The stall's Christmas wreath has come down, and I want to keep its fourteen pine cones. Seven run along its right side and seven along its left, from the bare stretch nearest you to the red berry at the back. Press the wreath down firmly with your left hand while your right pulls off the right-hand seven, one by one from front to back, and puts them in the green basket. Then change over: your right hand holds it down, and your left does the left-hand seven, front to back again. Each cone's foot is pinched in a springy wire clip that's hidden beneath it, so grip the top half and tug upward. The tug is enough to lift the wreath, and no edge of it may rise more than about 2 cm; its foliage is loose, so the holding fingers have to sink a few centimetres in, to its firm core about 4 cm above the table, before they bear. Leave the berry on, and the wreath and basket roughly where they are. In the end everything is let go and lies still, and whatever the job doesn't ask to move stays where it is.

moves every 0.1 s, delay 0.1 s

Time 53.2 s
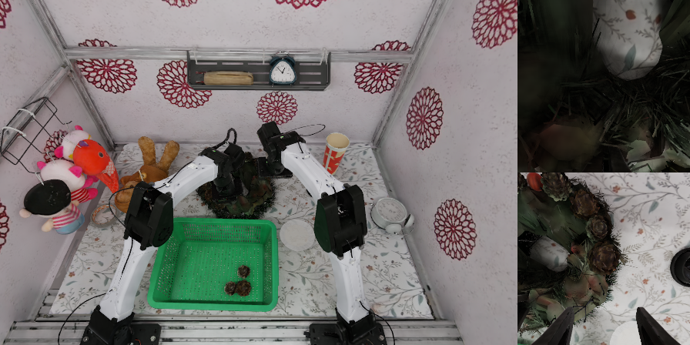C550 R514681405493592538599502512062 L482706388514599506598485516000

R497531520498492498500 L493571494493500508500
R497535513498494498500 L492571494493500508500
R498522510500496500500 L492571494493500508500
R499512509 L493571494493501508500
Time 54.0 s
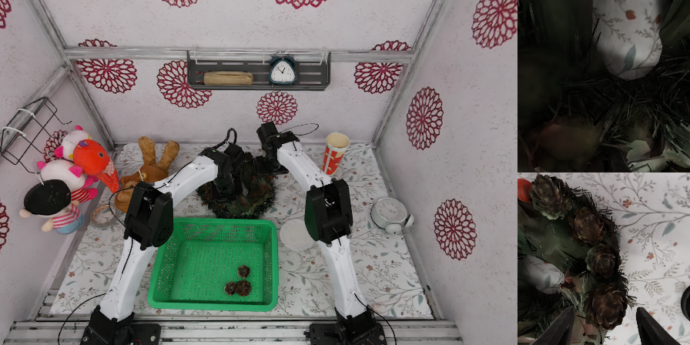C550 R512691413491593536598501520062 L482706388514599506598485516000

R502504504 L493571494493501508500
R501505502 L493571494493500508500
R500504501 L492571494493500508500
R499502500 L493571494493501508500
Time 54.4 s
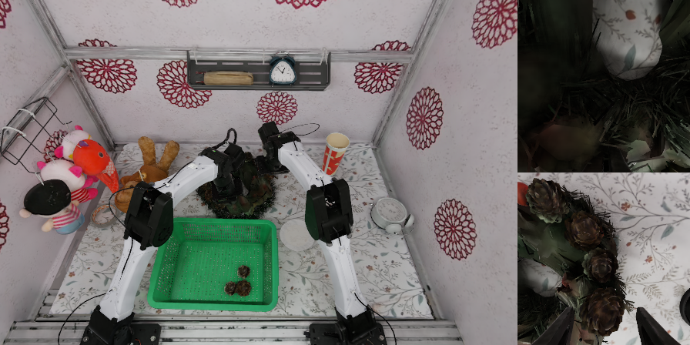C550 R513692414491593537598501521062 L482706388514599506598485516000

L492571494493500508500
L493571494493500508500
L493571494493501508500
L492571493493501508500
R499499500500500500460 L492571494493500508500
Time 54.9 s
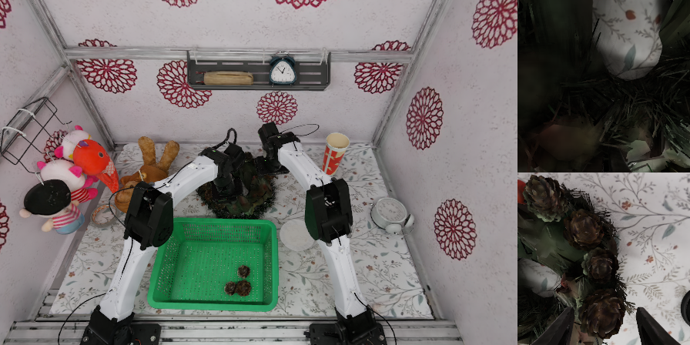C550 R513693414491593537598501521062 L482706388514599506598485516000

R499499500500500500460 L493571494493500508500
R500499500500500500460 L493570494494501508500
R500498500500501499465 L492571493493500508500
R500496501502501500465 L493570494493500508500
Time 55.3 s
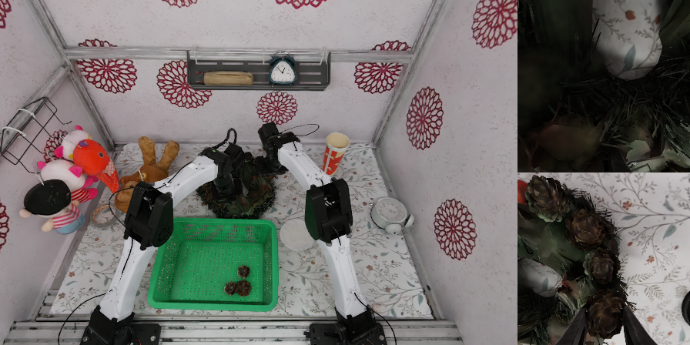C550 R513693414491593536598501521036 L482706388514599506598485516000

R499493501503501500465 L493570495493501508500
R499482504506501502490 L493571494493500508500
R498471508510501503490 L492571493493500508500
R499457505510501503490 L492571493493501508500
R500444502509501503490 L492571494493501508500
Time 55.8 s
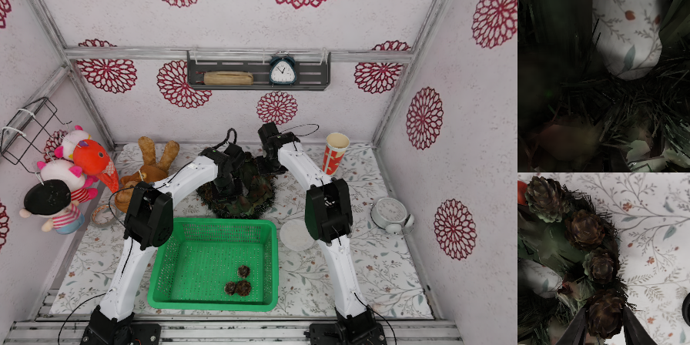C550 R513693414491592537598502521036 L482706388514599506598485516000

R500439500509501503490 L493570494493500508500
R501439499509501503490 L492570494493500508500
R501453497508501502490 L491571493493500509500
R503468494504501501490 L491571492493500509500
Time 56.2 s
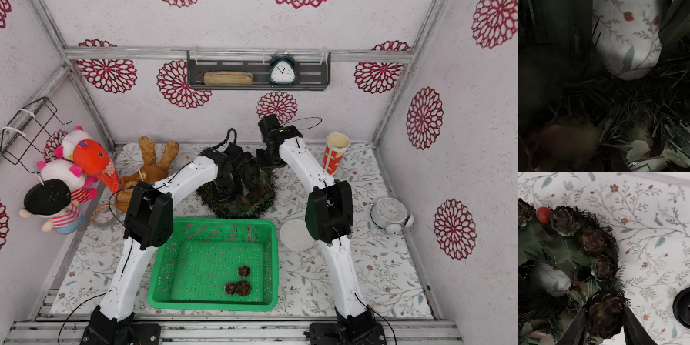C550 R512683416489590542598503521036 L483706388515599506597484516000

R503476494503501500490 L492571493493500509500
R503478496503501500490 L492570493493500509500
R502478497504501500490 L492570493493500509500
R502477498504501501490 L491571493493500509500
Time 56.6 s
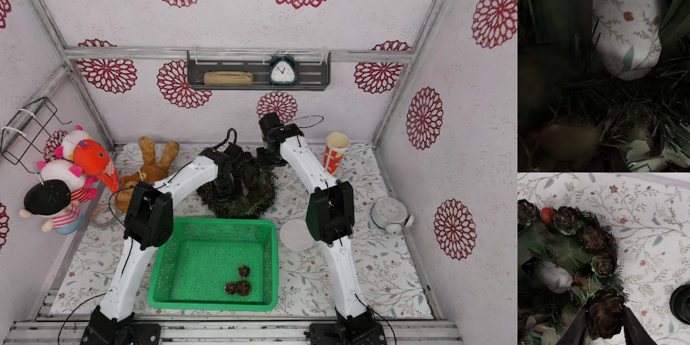C550 R512682415489590541598502521036 L483706388515599506597484516000

R502478498504501501490 L491571492493500509500
R502481499504501501490 L491571492493501509500
R501487500 L492570493493501509500
R501496500 L492570494493500509500
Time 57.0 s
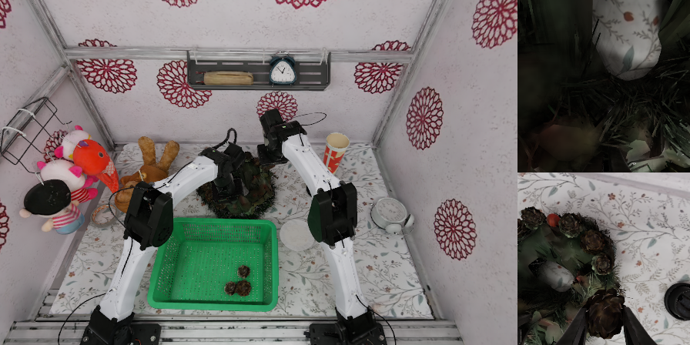C550 R513676414488589544598502521036 L483706388515599507597484516000

R500504501 L492570493493500509500
R499506501 L491571492492500509500
R499506501 L491571492492500509500
R500506501 L491571492492500509500
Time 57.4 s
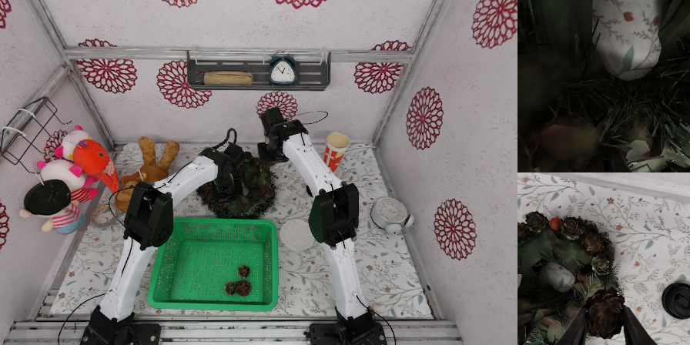C550 R513675414488588546598502520036 L483706388515599507597484516000

R500506501 L491571492492501509500
R500505501 L491571492492501509500
R499505501 L491571492492500509500
R499505501 L491571492492500509500
R499505501 L491571492492501509500
R500505501 L491571492492501509500
R500505501 L491571492492500509500
R500505500 L491571492492500509500
R500505500 L491571492492501509500
R500505500 L491571492492501509500
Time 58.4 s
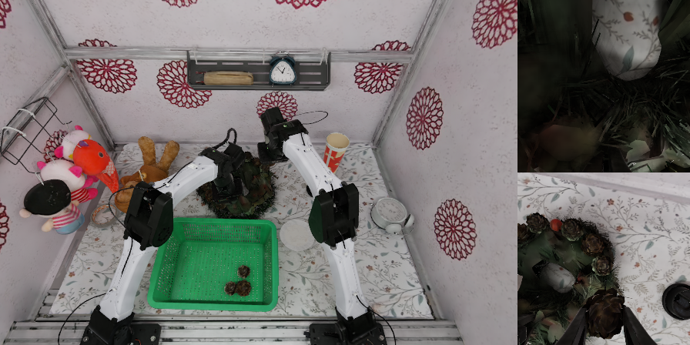C550 R513675414488588546598502520036 L483706388515599507597484516000

R500505500 L492571492492501509500
R500504500 L491571492492500509500
R500503499 L491571492492500509500
L491571492492501509500
L491571492493501509500
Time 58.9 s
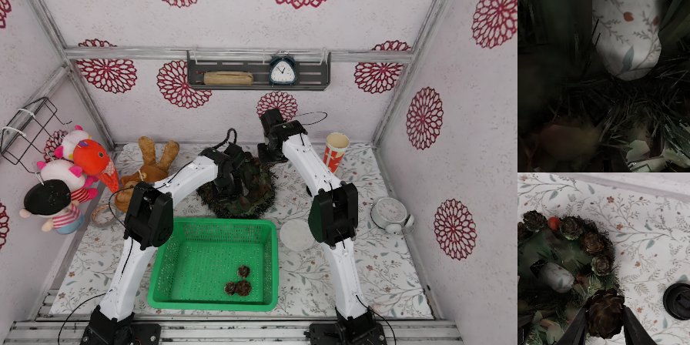C550 R513676414489589545598502520036 L483706388515599506597484516000

R500498500 L491571492493500509500
R500497500 L491571492492500509500
R500497500 L492570493493501509500
R504498485500499500490 L492570493493501509500
R509499470499498500490 L491571492492500509500
R511495444499497501490 L491571492492500509500
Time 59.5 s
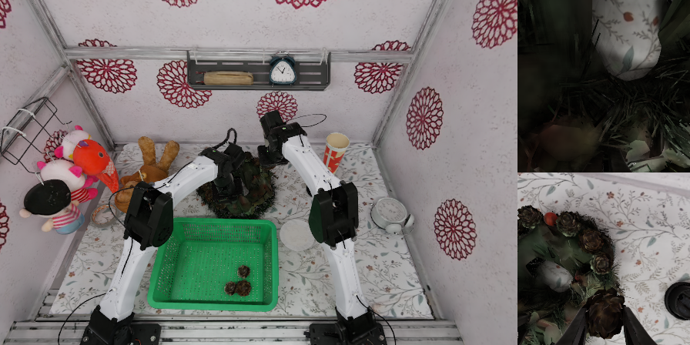C550 R514680412490590542598501520036 L483706388515599507597484516000

R508477432503496503490 L491571492492501509500
R494468426506495505490 L491571492492501509500
R481469426507495506490 L491571492493501509500
R467480428505495505490 L491571492492500509500
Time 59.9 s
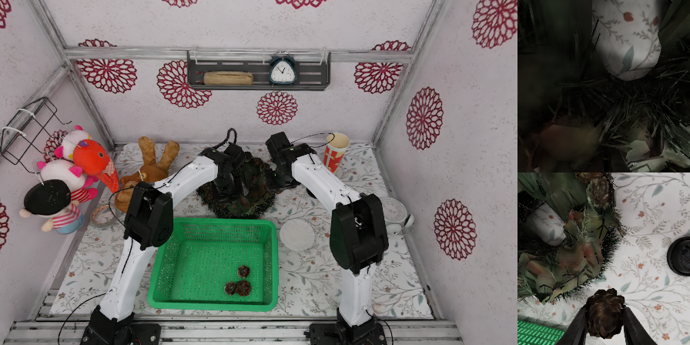C550 R518681387490592537597501524036 L483706388515599507597484516000

R461490429501497503490 L491571492492500509500
R458498433500498502490 L492570493493501509500
R459503434499500502490 L491571492492501509500
R465513439500503502490 L491571492492500509500
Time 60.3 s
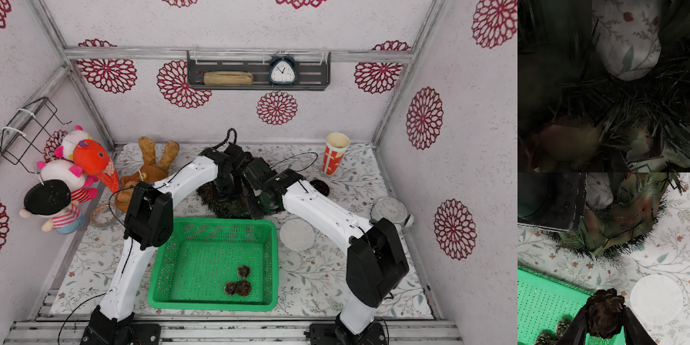C550 R503680363485592535594503533036 L483706388515599507597484516000

R469520447501505502490 L491571492492500509500
R474529457503506502490 L491571492492501509500
R475534464504507503490 L491571492492501509500
R473538468504506503490 L491571492492500509500
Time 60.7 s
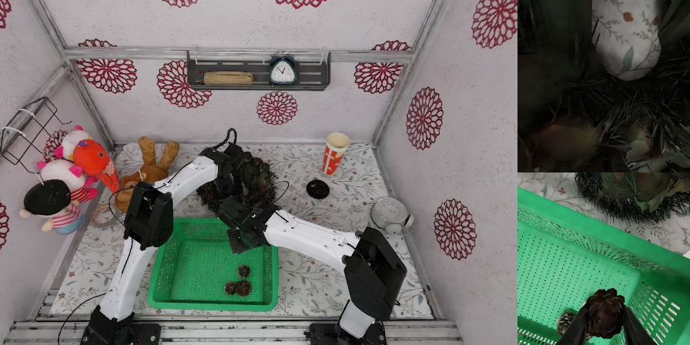C550 R492690342485593532594503535036 L483706388515599507597484516000

R470542470504506503490 L491571492492500509500
R472540474503506503490 L491571492492500509500
R476535478503506503490 L491571492492501509500
R485518490504506504520 L491571492492501509500
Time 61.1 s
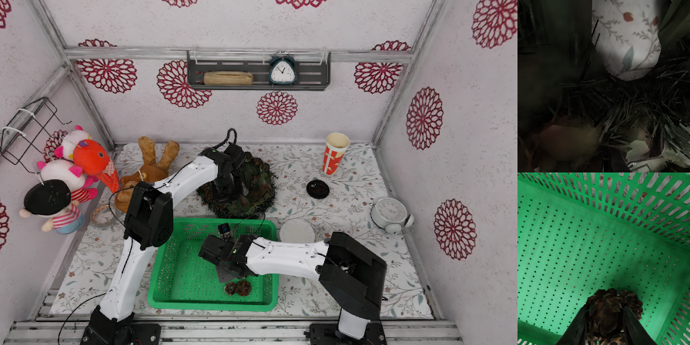C550 R483705330485593533594502534036 L483706388515599507597484516000

R494510498503505502520 L491571492492500509500
R502501503502504500518 L491571492492500509500
R502495504502503500500 L491571492492501509500
R507482509 L491571492492501509500
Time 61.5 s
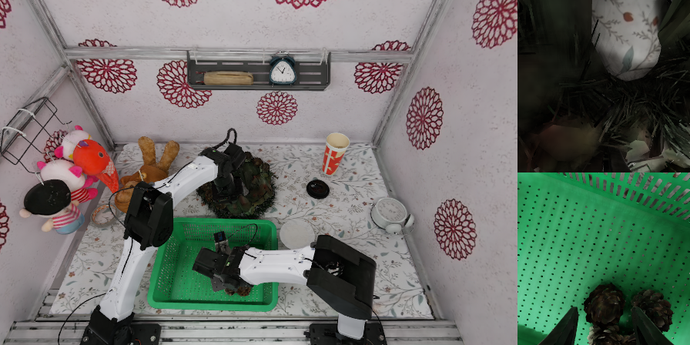C550 R480709327484592535595505532054 L483706388515599507597484516000

R511469514 L491571492492500509500
R519447525 L491571492492500509500
R524428533 L491571492492500509500
R535429543502498500500 L491571492492500509500
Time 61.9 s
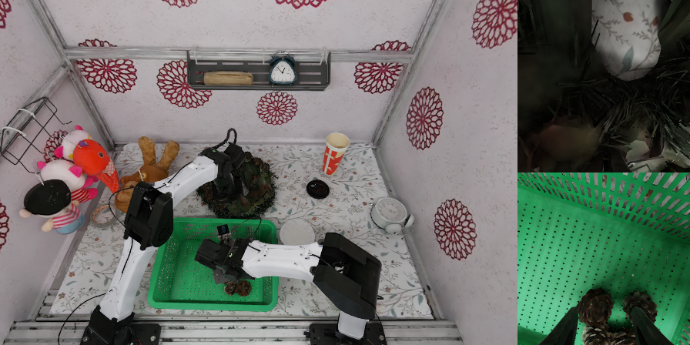C550 R482702333485592536596505528054 L483706388515599507597484516000

R545441547502495498500 L491571492492501509500
R554468551500493495500 L491571492492501509500
R554484553500492494500 L491571492492500509500
R550490555501490496500 L491571492492500509500
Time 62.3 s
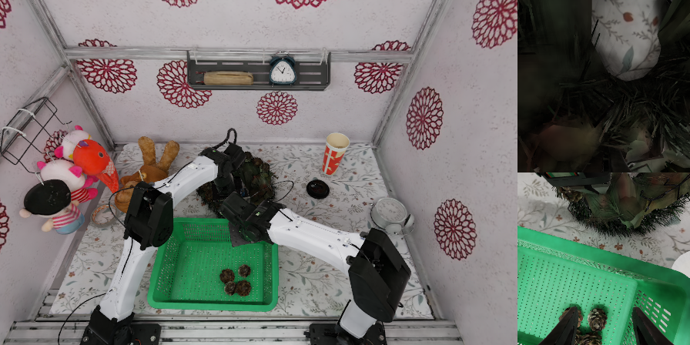C550 R496686352484590540597506524054 L483706388515599507597484516000

R545490557502489498500 L491571492492500509500
R537489563504488500500 L491571492492501509500
R531490569505488501500 L491571492492501509500
R522493574505488501500 L491571492492501509500
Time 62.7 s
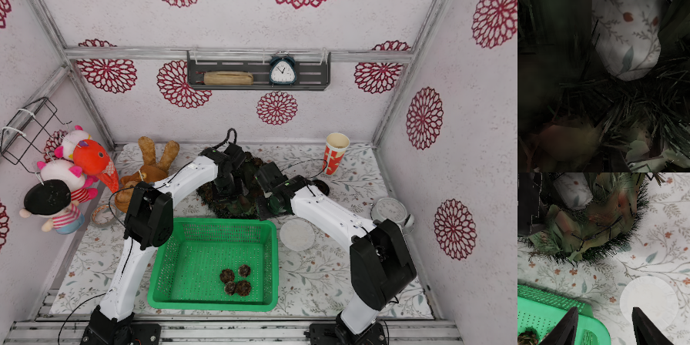C550 R514685372487591540597503525054 L483706388515599507597484516000

R515493576505488501500 L491571492492500509500
R498493578505488501505 L491571492492500509500
R486494578505489501505 L491571492492501509500
R475497571504491500500 L491571492492501509500
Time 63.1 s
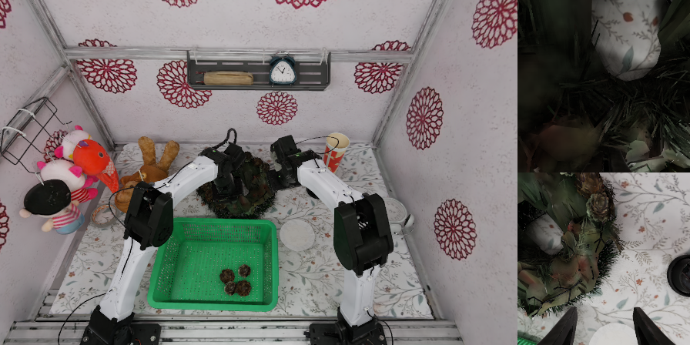C550 R520685399485589544595502530057 L483706388515599507597484516000

R472501563502492500500 L491571492492500509500
R478512543499494499500 L491571492492500509500
R484522528497495499500 L491571492492500509500
R491532512495496499500 L491571492492501509500
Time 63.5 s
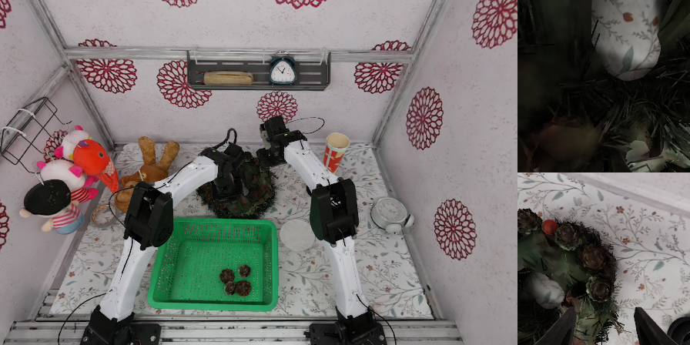C550 R512687423482585549594500534059 L483706388515599507597484516000

R493534508496497499500 L491571492492501509500
R495522503498497500500 L491571492492500509500
R495507503 L491571492492500509500
R495498503502497501500 L491571492492500509500
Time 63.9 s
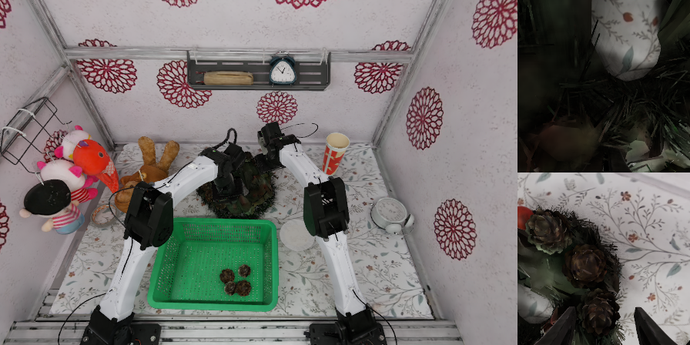C550 R511697425483588544594500535059 L483706388515599507597484516000

R496497501 L491571492492501509500
R496498500 L491571492492500509500
R496498499 L491571492492500509500
R497498499 L491571492492501509500
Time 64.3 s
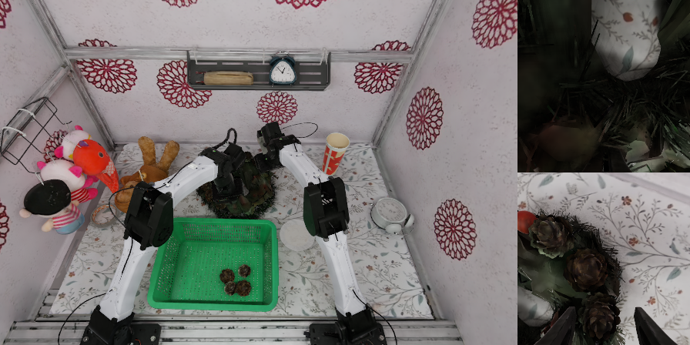C550 R511697426482587545593500536059 L483706388515599507597484516000

R498498499 L491571492492500509500
R499498499 L491571492492501509500
L491571492492501509500
L491571492492500509500
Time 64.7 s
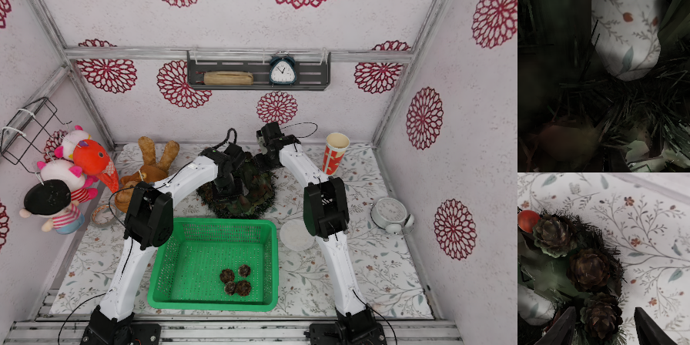C550 R510697425481587545593501537059 L483706388515599507597484516000

L491571492492500509500
L491571492492500509500
R498498499500501500460 L491571492492501509500
R496497499500501500460 L491571492492501509500
R497497499500501500460 L491571492492500509500
R500496500500501500471 L491571491492500509500
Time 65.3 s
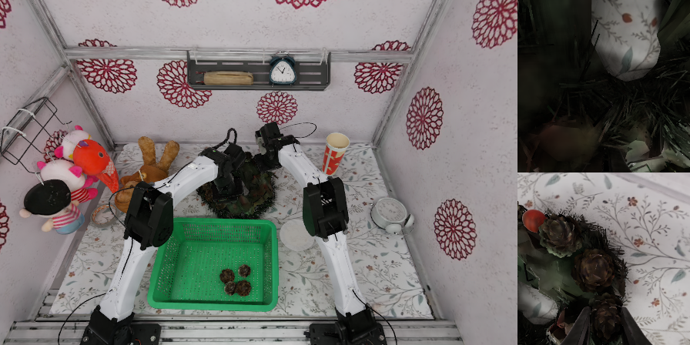C550 R509697425481587545593501538031 L483706388515599507597484516000

R499493501501501500470 L491571491492501509500
R499491502502501501471 L490571491492500509500
R498477505507501503490 L490571491492500509500
R496464509511501504490 L491571491492500509500
R497448507511501504490 L491570492492500509500
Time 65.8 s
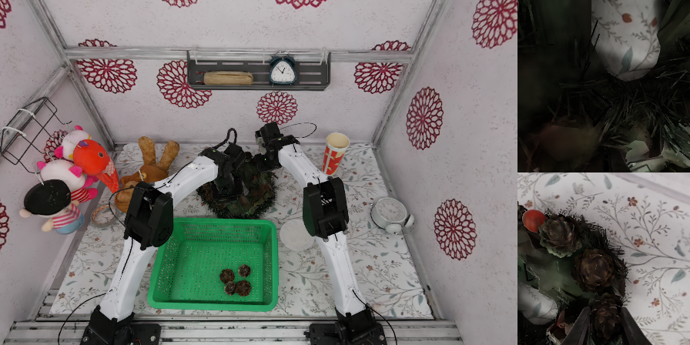C550 R509697425481587545593501538031 L483706388515599507597484516000

R498432505511501504490 L491570492492501509500
R499430503510501504490 L490571491492500509500
R499430501510501504490 L490571491492500509500
R501448497507501503490 L490571491492501509500
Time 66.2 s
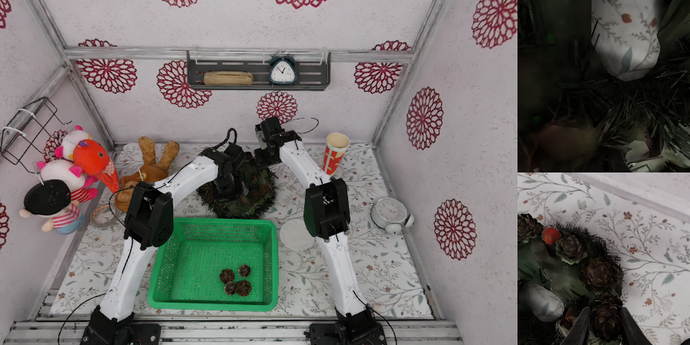C550 R508687426479584550593501538031 L483706388515599507597484516000

R502471494 L491570492492501509500
R503487495 L491570492492500509500
R502490496 L490571491492500509500
R502490497 L490571491492500509500
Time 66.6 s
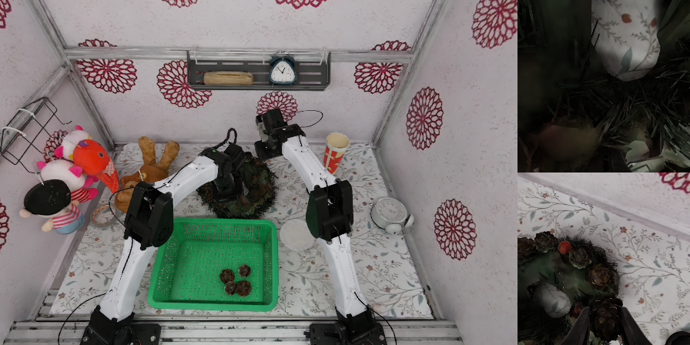C550 R508679426478582553592500538031 L483706388515599507597484516000

R502489498 L490571491492501509500
R501489499 L491570492492501509500
R501489499 L491570492492500509500
R500488500 L490571491492500509500
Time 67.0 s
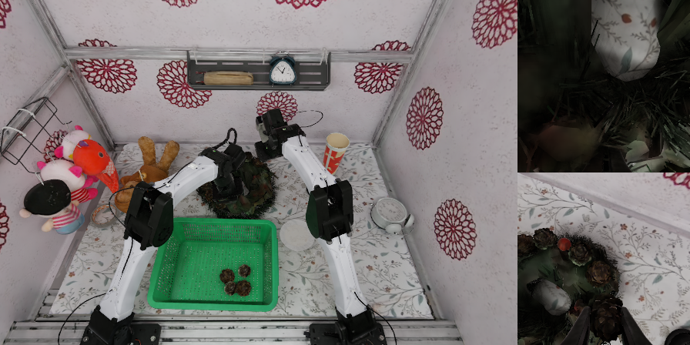C550 R509680425478583552592500538030 L483706389515599507597484516000

R500489501 L490571491492501509500
R500494501 L490571491492501509500
L491570492492500509500
R501503501 L491570491492500509500
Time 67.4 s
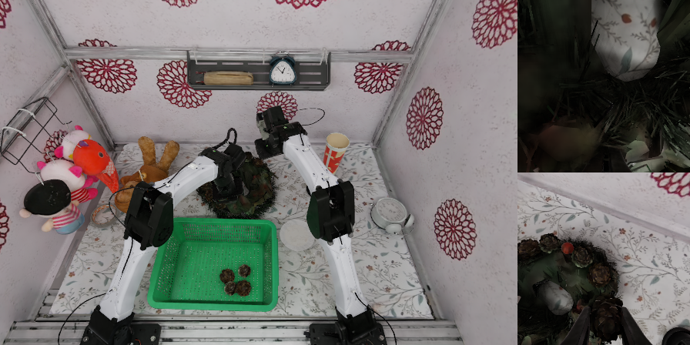C550 R509676425477581554593501538030 L483706389515599507597484516000

R501503501 L490571491492501509500
R500503501 L490571491492501509500
R500503501 L490571491492500509500
R500503501 L491570491492500509500
R500503501 L491570492492501509500
R500503500 L491570491492501509500
R500503500 L490571491492500509500
R500503500 L490571491492500509500
R500503500 L490571491492501509500
R500503500 L491570492492501509500
R500503500 L491570492492501509500
R500503500 L490571491492500509500
R509504488498500499490 L490571491492500509500
R518504475 L490571491492501509500
R531501454497499497490 L491570491492500509500
R537487444500498498490 L491570491492501509500
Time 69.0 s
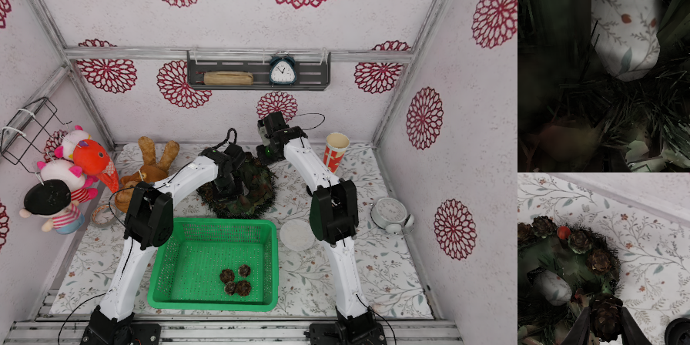C550 R511682418480585548593501537031 L483706389515599507597484516000

R537477439504498499490 L490571491492501509500
R533478437504498499490 L490571491492500509500
R515486431502497497490 L490571491492500509500
R500494428499497496490 L491570491492501509500
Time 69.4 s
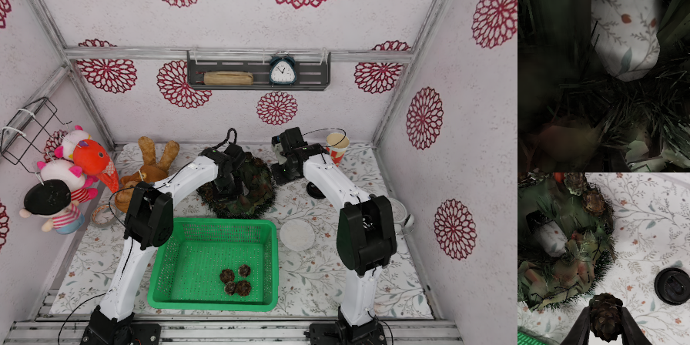C550 R523678395482587546593500537031 L483706389515599507597484516000

R480500429498498495490 L491570492492500509500
R466503428496499495490 L490570491492501509500
R459505431495501495490 L490571491492501509500
R460507433494504494490 L490571491492500509500
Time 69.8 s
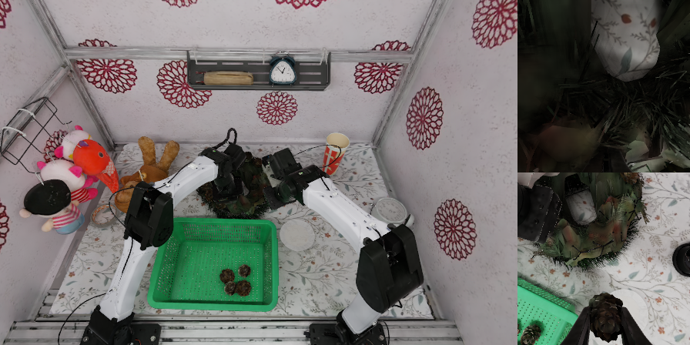C550 R514676372481588544590497544031 L483706389515599507597484516000

R464517438494506494490 L490571491492500509500
R467525442494507493490 L490570491492500509500
R476540454496508494490 L491570492492501509500
R482554464497508495490 L491570492492501509500
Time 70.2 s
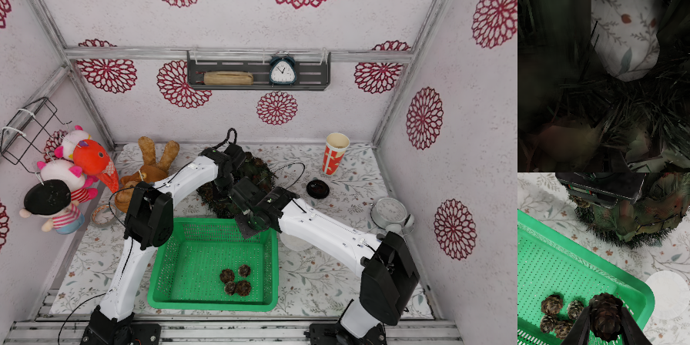C550 R496678350482590539588497548031 L483706389515599507597484516000

R488567474498508495490 L490571491492500509500
R487569481500507497490 L490571491492500509500
R485559489503506500490 L490571491492500509500
R483550491504505502490 L490570491492501509500
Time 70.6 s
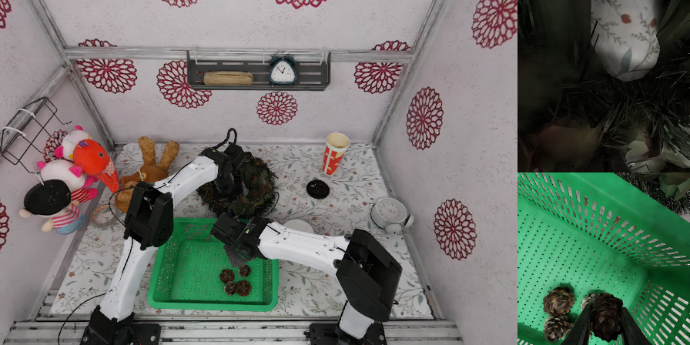C550 R492698339489593535589493545031 L483706389515599507597484516000

R488530499504504502525 L491570492492501509500
R494516504504504502525 L491570491492500509500
R502508504502503500522 L490571491492500509500
R506506502501503498500 L490571491492500509500
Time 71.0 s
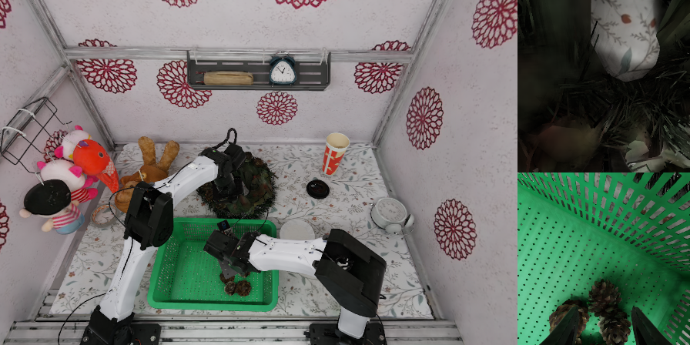C550 R486706337486592537590496543054 L483706389515599507597484516000

R510491504500502496500 L490571491492501509500
R512476507500502496500 L491570491492501509500
R518452515501501496500 L491570491492501509500
R524433523 L490571491492500509500
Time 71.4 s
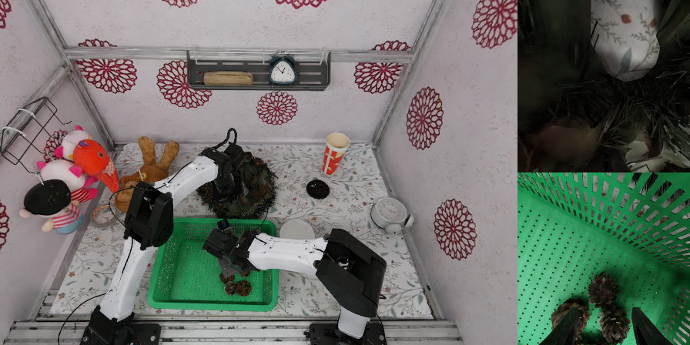C550 R486703337487592537591496542054 L483706389515599507597484516000

R541439539502498499500 L490571491492500509500
R554457548502495499500 L490571491492501509500
R564484553501492497500 L491570492492501509500
R560500554501489497500 L491570491492500509500
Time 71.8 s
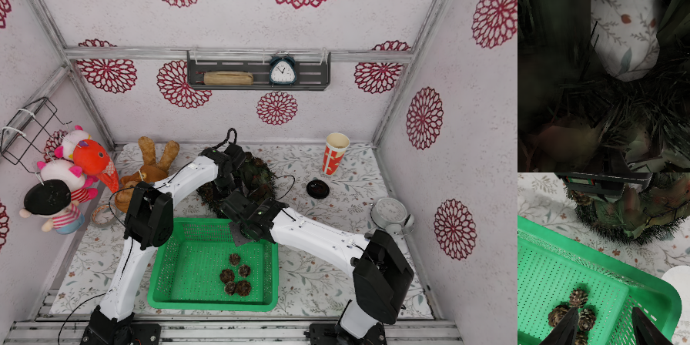C550 R497682353484589543593499538054 L483706389515599507597484516000

R552507556502486499505 L490571491492500509500
R545506560504484501505 L490571491492500509500
R532504569506484503505 L490571491492500509500
R522506575506483504500 L490570491492501509500
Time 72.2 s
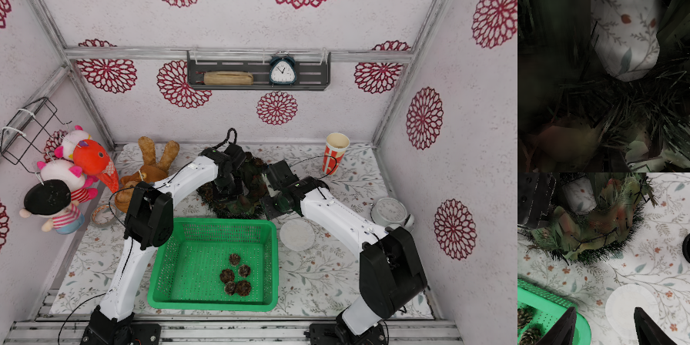C550 R518682373483588544592498540059 L483706389515599507597484516000

R502503582507483506500 L491570491492501509500
R490501585508484507500 L491570491492501509500
R471502582508485507500 L490571491492500509500
R461505577507487506500 L490571491492500509500
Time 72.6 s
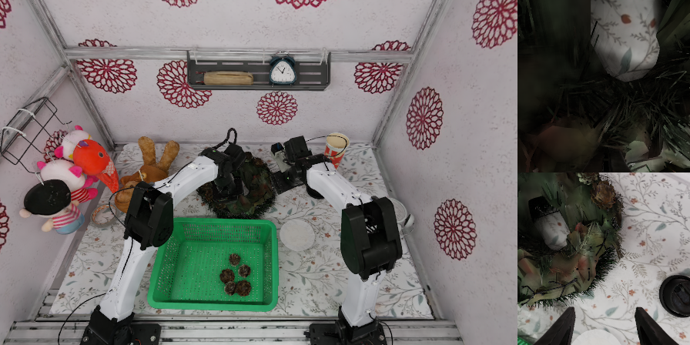C550 R522684400475585547588500548060 L483706389515599507597484516000

R457509569506488506505 L490571491492500509500
R459513563505490505505 L490570491492500509500
R465524544501492503500 L490570491492501509500
R472535530498494501500 L491570491492501509500
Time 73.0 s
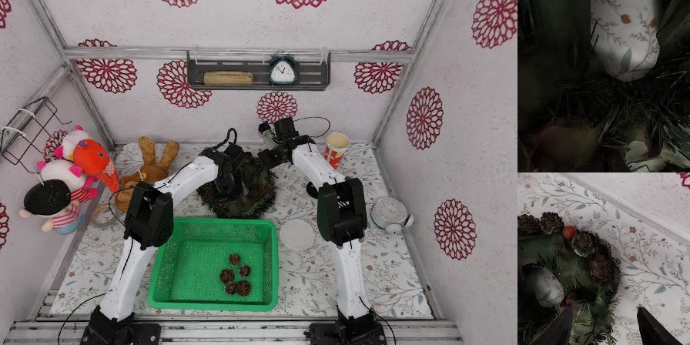C550 R510684426465577553583500555064 L483706389515599507597484516000

R481544516496496500500 L491570491492500509500
R485546511495497499500 L490570491492500509500
R491535505496497499500 L490571491492500509500
R494520504 L490571491492501509500
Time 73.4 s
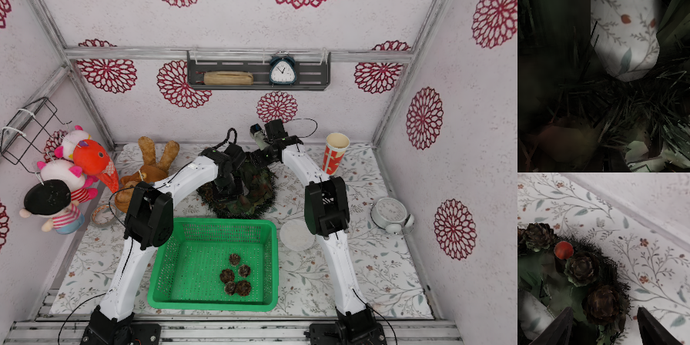C550 R504695433464578551582500557064 L483706389515599507597484516000

R497510500 L490570491492501509500
R497506501 L490570491492500509500
R498508500 L490570491492500509500
R498508499 L490570491492501509500
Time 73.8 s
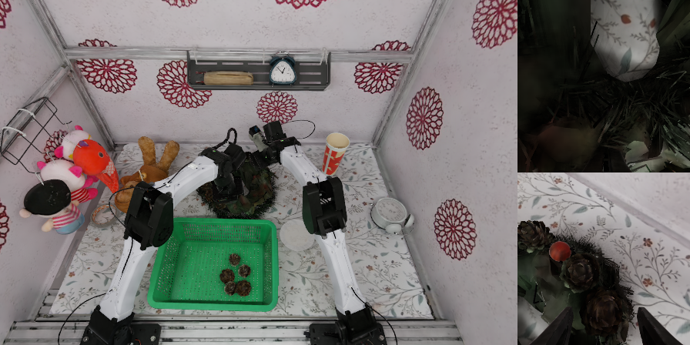C550 R503696434464578551582501558064 L483706389515599507597484516000

R498510499 L490570491492501509500
R499510499 L490570491492500509500
R499507499 L490570491492500509500
R500502499 L490570491492501509500
